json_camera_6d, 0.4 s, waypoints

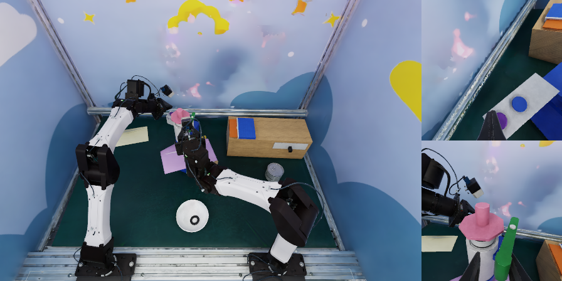R -84 -41 764, -21 -74 64, 98 -17 11, 32. L -190 -155 957, 63 -11 77, 51 80 -31, 0. Camera 880, 2 -63 -77
{"right": {"position": [-0.084, -0.041, 0.764], "rotation": [-0.028, -0.654, -0.756, 0.978, -0.174, 0.114], "gripper": 0.032}, "left": {"position": [-0.190, -0.155, 0.957], "rotation": [0.584, -0.587, -0.560, 0.510, 0.803, -0.309], "gripper": 0.000}}

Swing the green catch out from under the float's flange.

{"right": {"position": [-0.089, -0.047, 0.760], "rotation": [-0.001, -0.641, -0.767, 0.981, -0.150, 0.124], "gripper": 0.040}, "left": {"position": [-0.190, -0.155, 0.957], "rotation": [0.584, -0.586, -0.562, 0.510, 0.803, -0.307], "gripper": 0.000}}
